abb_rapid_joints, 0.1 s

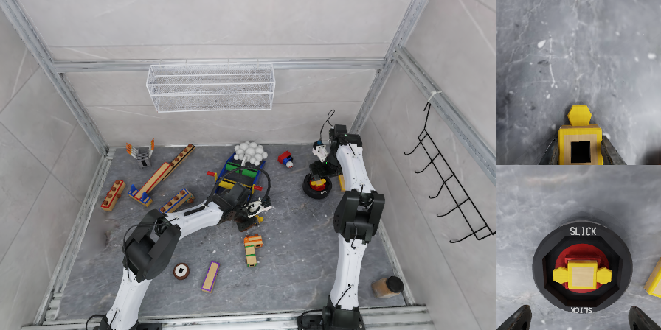R joints -8 135 130 -75 -4 -22, 494 -366 99, 17 5 -98, 24 -97 0, 77. L joints -43 128 90 -22 17 25, 358 -94 16, 16 -55 -82, -95 -30 1, 31. Camera -67 -30 912, 61 -4 -79, -5 -100 2
T_ROB_R: MoveAbsJ [-8.3,135.1,130.3,-75.4,-4.1,-22.2], vmax, fine, tool0;
T_ROB_R: g_MoveTo 77.0;
T_ROB_L: MoveAbsJ [-43.2,128.1,90.2,-21.8,16.7,25.4], vmax, fine, tool0;
T_ROB_L: g_MoveTo 30.6;

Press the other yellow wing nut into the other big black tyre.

T_ROB_R: g_MoveTo 78.2;
T_ROB_L: MoveAbsJ [-43.1,126.4,90.8,-25.0,16.8,25.4], vmax, fine, tool0;
T_ROB_L: g_MoveTo 0.0;
